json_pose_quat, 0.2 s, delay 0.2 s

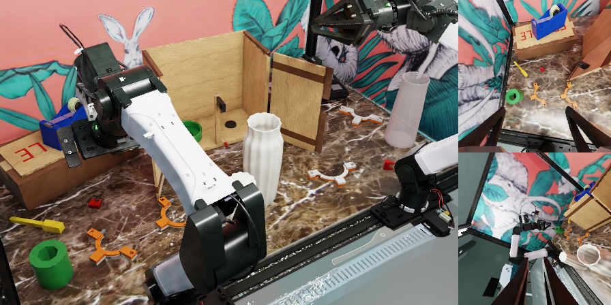R 169 -106 431, 23 97 -5, 49 -16 -86, 24. L 227 337 270, 61 14 -78, 6 -99 -13, 97. Camera -474 480 797, 67 -40 -62, -51 -86 0
{"right": {"position": [0.169, -0.106, 0.431], "rotation": [0.640, -0.715, -0.109, -0.258], "gripper": 0.024}, "left": {"position": [0.227, 0.337, 0.270], "rotation": [0.071, -0.943, -0.008, -0.326], "gripper": 0.097}}

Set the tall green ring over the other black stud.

{"right": {"position": [0.170, -0.108, 0.434], "rotation": [0.643, -0.707, -0.122, -0.270]}, "left": {"position": [0.224, 0.384, 0.238], "rotation": [0.084, -0.935, -0.054, -0.339], "gripper": 0.098}}
